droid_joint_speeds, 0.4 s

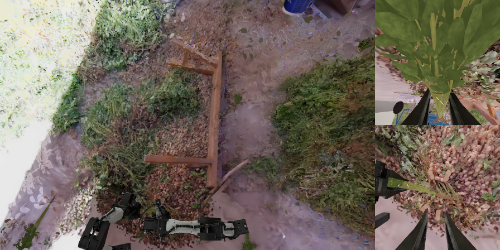R joints 77 118 88 -49 21 70, 157 48 192, 39 11 -91, 9 -99 -8, 31. L joints -25 104 36 -16 24 -109, 204 187 78, -8 -41 -91, 99 -15 -2, 32. Camera 70 -101 1520, 44 -8 -89, -18 -98 0

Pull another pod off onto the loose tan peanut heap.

[0.06, 0.10, 0.16, -0.13, -0.09, 0.10, 0.66, 0.00, 0.00, 0.00, 0.00, 0.00, 0.00, 1.00]
